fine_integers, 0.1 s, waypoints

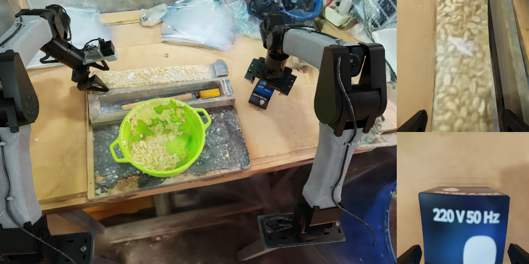R 430 -309 42, 18 -15 -97, -56 -83 2, 92. L 480 193 55, 0 -58 -81, -100 -3 2, 81. Camera -95 0 736, 47 -9 -88, -10 -99 5
42998,-30871,4187,29025,-8790,3374,9158,48003,19302,5540,18915,-18298,5932,8099

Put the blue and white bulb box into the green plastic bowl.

43314,-30688,4516,29090,-8799,3650,9197,47953,19306,5451,18915,-18307,5947,8120
